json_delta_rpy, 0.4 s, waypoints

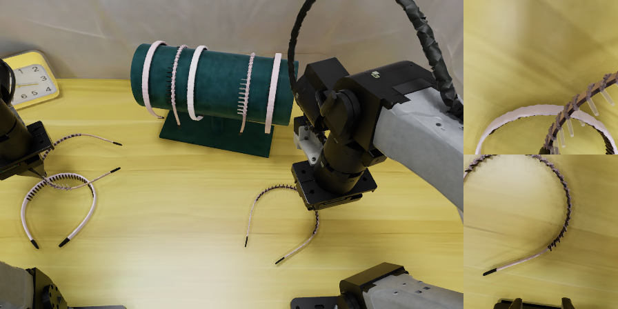R 159 -177 113, 1 0 -100, 21 -98 1, 26. L 265 311 48, -1 -1 -100, 52 -86 0, 3. Camera -58 -21 592, 54 -4 -84, -4 -100 2

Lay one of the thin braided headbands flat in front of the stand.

{"right": {"rotation": {"roll": -0.1, "pitch": 0.1, "yaw": 0.0}}, "left": {"position": {"x": -21.8, "y": -30.0, "z": 20.2}, "rotation": {"roll": 0.6, "pitch": -0.9, "yaw": -23.8}, "grip": 0.00}}
